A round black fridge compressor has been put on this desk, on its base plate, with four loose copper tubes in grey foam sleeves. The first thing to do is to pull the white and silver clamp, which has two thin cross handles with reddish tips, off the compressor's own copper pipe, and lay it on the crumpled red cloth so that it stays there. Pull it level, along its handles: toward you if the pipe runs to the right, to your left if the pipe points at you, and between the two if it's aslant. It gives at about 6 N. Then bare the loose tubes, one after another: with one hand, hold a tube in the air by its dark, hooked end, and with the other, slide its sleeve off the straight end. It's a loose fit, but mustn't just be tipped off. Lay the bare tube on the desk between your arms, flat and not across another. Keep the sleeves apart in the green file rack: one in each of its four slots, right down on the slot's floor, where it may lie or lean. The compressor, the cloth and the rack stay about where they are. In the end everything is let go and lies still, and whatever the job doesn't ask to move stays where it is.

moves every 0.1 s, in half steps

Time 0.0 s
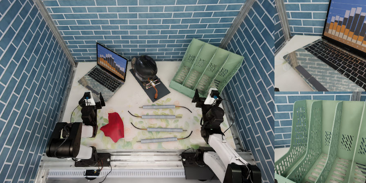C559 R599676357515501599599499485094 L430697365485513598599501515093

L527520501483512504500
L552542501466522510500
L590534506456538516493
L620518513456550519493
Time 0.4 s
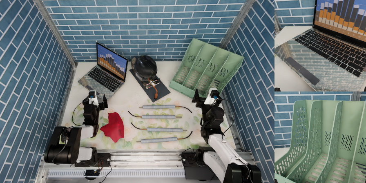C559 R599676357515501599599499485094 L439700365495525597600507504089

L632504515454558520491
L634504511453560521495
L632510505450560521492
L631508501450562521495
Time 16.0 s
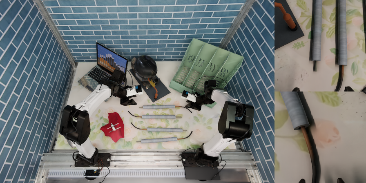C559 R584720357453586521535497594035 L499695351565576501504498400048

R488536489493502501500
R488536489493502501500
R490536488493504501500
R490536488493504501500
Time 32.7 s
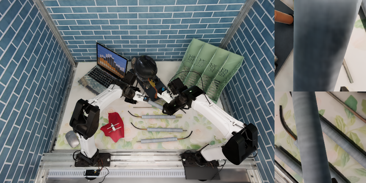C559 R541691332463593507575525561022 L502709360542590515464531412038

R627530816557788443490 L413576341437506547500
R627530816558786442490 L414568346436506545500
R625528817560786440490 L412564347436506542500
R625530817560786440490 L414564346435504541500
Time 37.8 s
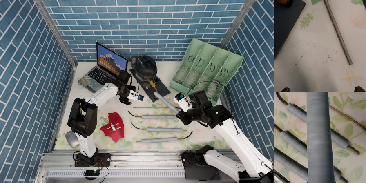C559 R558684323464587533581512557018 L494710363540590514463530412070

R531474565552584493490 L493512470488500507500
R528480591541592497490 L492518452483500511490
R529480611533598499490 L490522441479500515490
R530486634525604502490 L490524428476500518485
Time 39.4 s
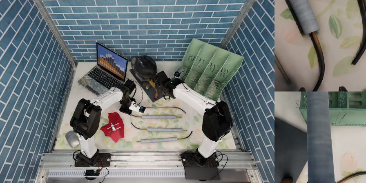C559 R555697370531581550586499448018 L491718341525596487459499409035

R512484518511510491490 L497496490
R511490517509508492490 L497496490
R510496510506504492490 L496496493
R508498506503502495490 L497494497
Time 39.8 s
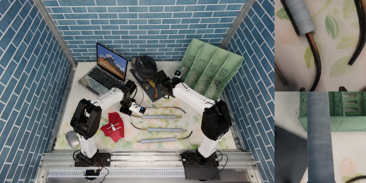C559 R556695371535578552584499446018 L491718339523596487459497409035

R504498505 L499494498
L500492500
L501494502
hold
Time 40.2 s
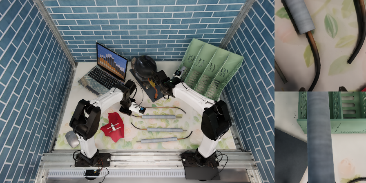C559 R557695372536577552584498445018 L491717339523597487459498409035

hold
hold
hold
hold
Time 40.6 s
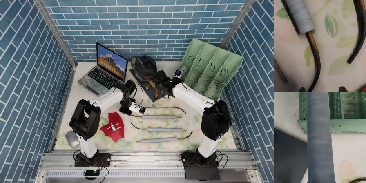C559 R557695372536577553583498445018 L491717339523597487459498409035

hold
R508506519496496501490 L507508502502498499500
R520510540493492504490 L512516505
R538514567488492507490 L518524506
R548514583486492509490 L521532506
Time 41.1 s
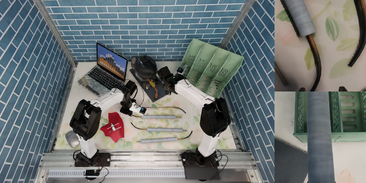C559 R563696379536579550583497444018 L492718339523597488459499409035

R550516591485492510490 L519542505
R548518590485490510490 L517550502
R542526579482490512490 L515550503
R539534566480490514490 L514546504
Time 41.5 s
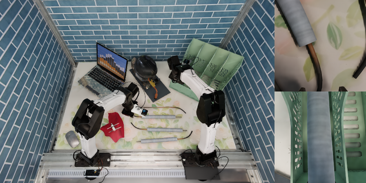C559 R574699396534582546582498443018 L494723338523597488459499409035

R526548551479492515490 L511540507
R519560539476492518490 L508538506
R501572517474492519490 L507538505
R489576499473494520490 L505538503
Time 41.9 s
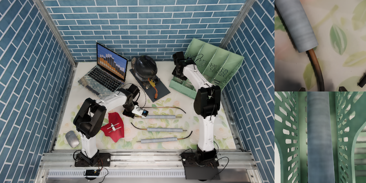C559 R579707404528588539582498443018 L495726338524597489459499409035

R485572489474494519490 L503538500
R487564490477496516490 L502538499497498503500
R488542492485496513490 L500532500
R490522490489496509490 L503526503
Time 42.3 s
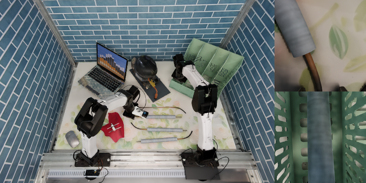C559 R579716404524592531582498443018 L495728338523597488459499409035

R490508490494496508490 L501520504
R488504492495496507490 L501518502
R488504492495496507490 L501518502
R488504492495496507490 L501518502
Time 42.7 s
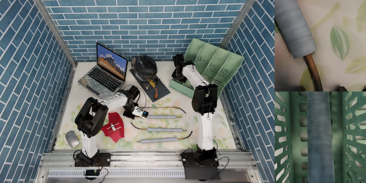C559 R579716404523592530582498443018 L495729338523597488460498409035

R490504490495496507490 L500516503
R490504490495498504490 L500510503
R491504492495498504490 L500508503
R491504492495498504490 L500508503
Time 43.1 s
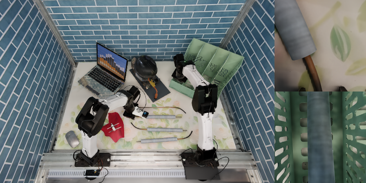C559 R579716404522593530583499444018 L495730338523597488460498408035

R494504492 L500508503
R495506494 L500508503
R496506495 L500508503
R496506495 L500508503
R496506495 L500508503
R496506495 L500508503
R498506494 L500508503
R498506494 L500508503
R498504494 L500508503
R498506494 L500508503
R498504494 L500508503
R498504494 L500508503
R499504496 L500508503
R499504496 L500508503
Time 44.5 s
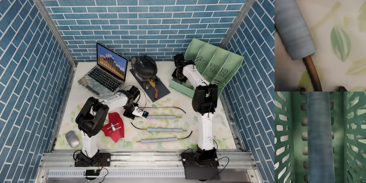C559 R579716404521593530583499444018 L495730338523597488460498408035

R499504496 L500508503
R499504496497498500514 L500508503500500500465
R499504496497500500513 L500508503500500500465
R500504497499500498511 L499508498498500501486
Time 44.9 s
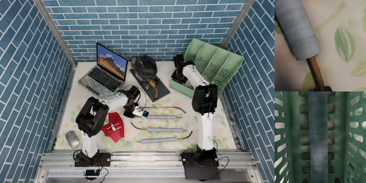C559 R577718401517595525584499445029 L496730339524596489460499408006

R510494515508502494500 L496508495497500503495
R512490521512504493500 L496506495497500503495
R512490521511504491500 L496506495497500503495
R516456526524504482500 L490492490495500504495
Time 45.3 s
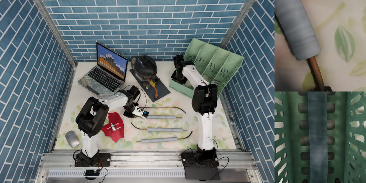C559 R578718401519595526584498445029 L496730339524596489460499408006

R520424530536504475500 L484478484492500506495
R506384523547496472500 L479456484492502506495
R491338518555488473500 L474434485492504506495
R463332489549456480512 L462418495495506504495
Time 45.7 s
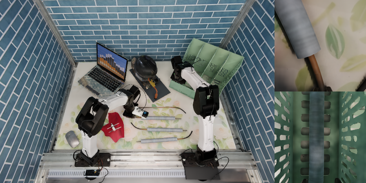C559 R577711400528588539586494449032 L494728336520597484460494409006

R442342465541430490512 L454404507500510500495
R435376434525412495512 L438398525505510496495
R431404422514402501506 L430398535506510492495
R427422415508398504505 L424402537505512493495
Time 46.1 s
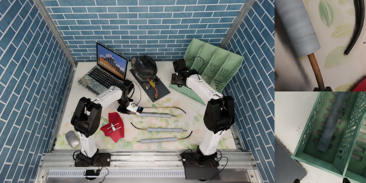C559 R570697387512584552599494487047 L485718341519596482458492409006

R427432405505396506500 L420408532505514493495
R426434401505394506500 L422408531505514493495
R427434397505394509500 L421410527503514495495
R429438392504394507500 L424412527503512495495
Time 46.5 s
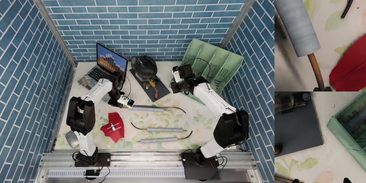C559 R562691372486586550594495535048 L473709348521596483456493410005

R430444387501394507500 L425416526503512495495
R427450387501394507500 L433430519502510496496
R427454387499394508500 L440444516500510497495
R423462398499396508500 L455456511500508497496
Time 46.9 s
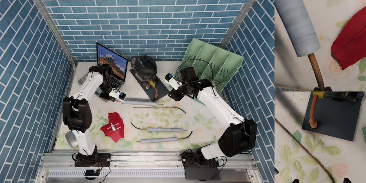C559 R554687359467587537570497571048 L463701354522596485455496411005

R419466409499396508500 L466460512503506497496
R407472442503402510500 L480468504
R399486469503408510500 L489472499
R413502489499430508500 L493478495
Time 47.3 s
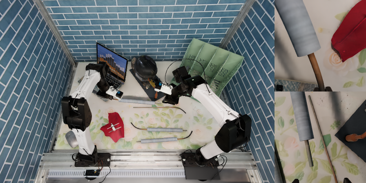C559 R539687351453588513525499597048 L460699356521597485454497411005

R431502498496450508500 L495478497
R459486498500470510500 L495478497
R476474496502484512500 L496478498
R485470492502490512500 L496480498
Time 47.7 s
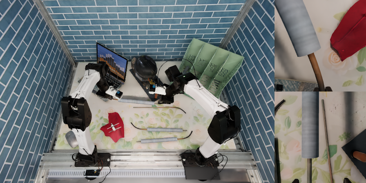C559 R534690351453588504510501599048 L459698356521596485453497412005

R486470493502494512500 L497484497
R486470496502496512500 L500488497
R486470496502496512500 L503490497
R489472496500498510500 L504490499
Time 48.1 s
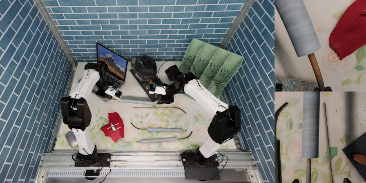C559 R533689351451587503508501600048 L459697356521596484453496412005

R492480496501498507500 L503490500
R497486497 L503490500
R500492497 L503492500
R502492499 L503494500
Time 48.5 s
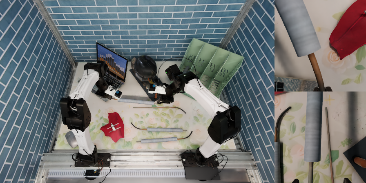C559 R532688350449586502507502600048 L459696355522596486453498412005

R501494502
R501494502
R501494502
hold
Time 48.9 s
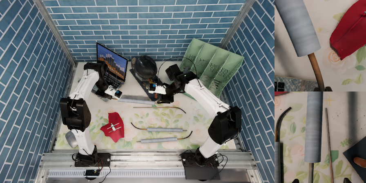C559 R532687350448586502507501600048 L459696355522596486453498412005

hold
hold
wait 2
R485518507504506502500
R469532516507512502500
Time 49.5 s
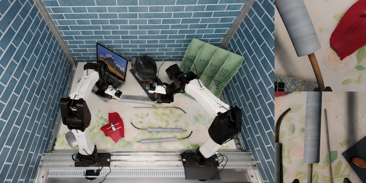C559 R531687351447585504508500600048 L459696355522596486453498412005

R454560504506514501500
R446582495502516499500
R450574492499514496500
R453554500499512496500
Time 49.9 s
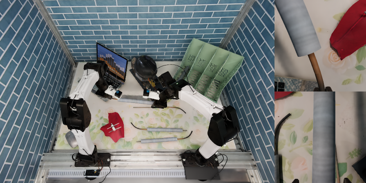C559 R523695347448585505510500599048 L459696355522596486453498412005

R456532510500508497494
R462532511497506497494
R476532512496504495460
R486526514499504496460
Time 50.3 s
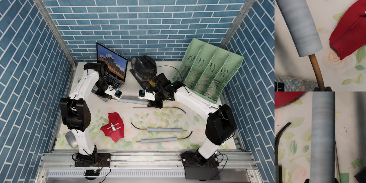C559 R518697347448585505511500599021 L459696355522596485452498412005

R493522514499504496477
R495524509499504496482 L501502504
R495524509499504496482 L501502504
R495524509499504496482 L501502504
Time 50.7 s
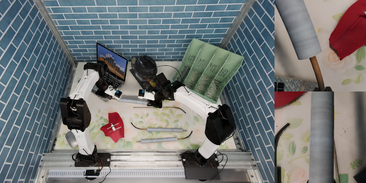C559 R517697348447585506511500599019 L459696355522596486452498412005

R524522501499500496490
R556518492499496496490
R591518482499496496490
R619516471496496495490
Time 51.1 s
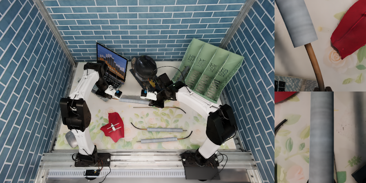C559 R520698348446584506510499599019 L459696356522597486453498412005

R631510467496496493490
R627506465496494493490 L502502496
R623506463496492495490 L501502494
R620506460496492495490 L501502494
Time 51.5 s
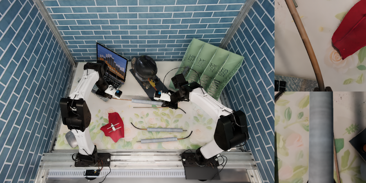C559 R540699347448585507511499599018 L459696356523597487454499411005

R618506457496492498490 L499502496
R614504455496492498490 L498502494
R612504454496490498490 L499502496
R609502453497490500490 L499502496
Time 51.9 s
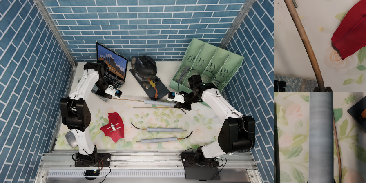C559 R558699345449585507511499599018 L459696356523596487454499411005

R607502453496490501490 L499502496
R602500454496490501490 L499502496
R599498460496496501490 L499502496
R595498468496500501490
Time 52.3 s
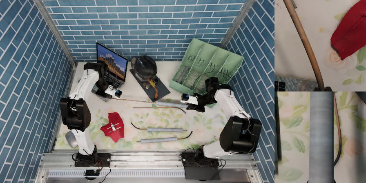C559 R579700342449586508513498599018 L459696356523596486453498412005

R585496489494526502490
R574492511494552502490
R541486531497582503490 L518520503503498500496
R512480539497600503490 L540540511510492500496
